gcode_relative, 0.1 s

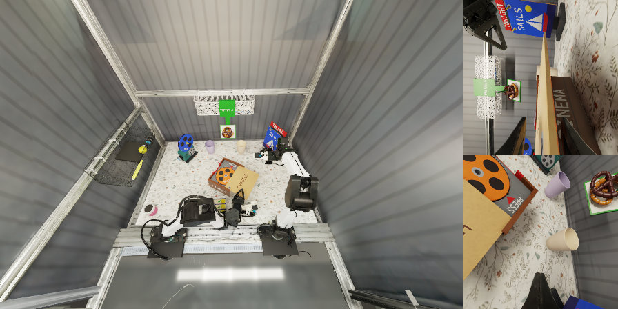R 410 -229 201, 44 70 -57, 81 -3 58, 0. L 218 -118 86, 95 -32 -1, -2 -4 -100, 36. Camera -135 -67 901, 63 1 -78, -2 -100 -2

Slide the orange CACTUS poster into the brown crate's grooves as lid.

T2 G91 G1 X0.6 Y1.0 Z0.1 A0.0 B0.0 C0.0 S36.2
